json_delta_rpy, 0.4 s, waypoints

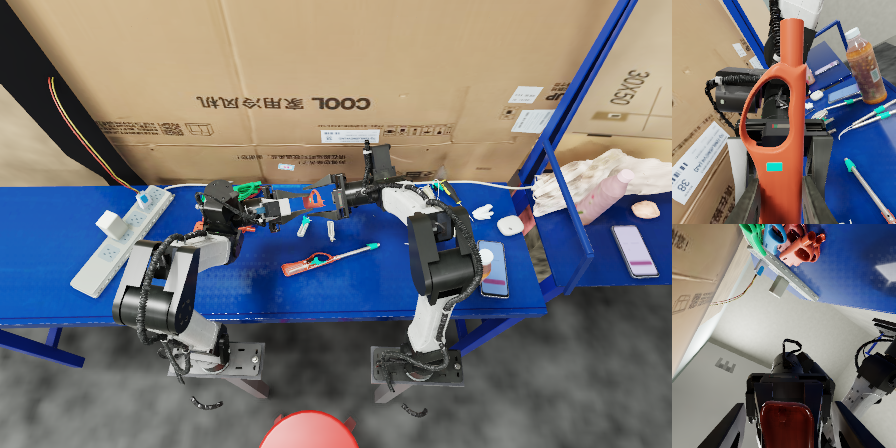R 332 29 174, -9 97 -22, -82 -20 -54, 57. L 303 34 214, 24 -97 0, -82 -21 -53, 28. Camera -155 -32 951, 48 0 -88, 3 -100 2

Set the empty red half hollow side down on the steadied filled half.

{"right": {"position": {"x": 3.2, "y": -47.9, "z": 8.2}, "rotation": {"roll": -0.8, "pitch": -0.7, "yaw": -0.4}}, "left": {"position": {"x": -2.0, "y": 8.4, "z": -2.6}, "rotation": {"roll": 0.8, "pitch": 2.1, "yaw": 1.3}, "grip": 0.26}}
